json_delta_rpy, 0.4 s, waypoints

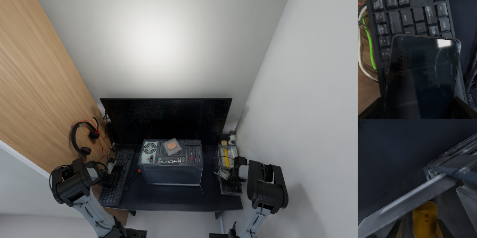R 301 -290 80, 20 14 -97, 83 -55 9, 39. L 323 442 71, 47 -5 -88, -17 -98 -4, 77. Camera -44 -24 984, 70 4 -71, 4 -100 -2

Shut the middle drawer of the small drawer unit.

{"right": {"position": {"x": 0.2, "y": -0.8, "z": 26.1}, "rotation": {"roll": 0.0, "pitch": -0.5, "yaw": -0.7}, "grip": 0.41}, "left": {"position": {"x": -0.8, "y": -2.0, "z": 0.0}, "rotation": {"roll": -0.2, "pitch": -0.1, "yaw": -0.4}, "grip": 0.72}}
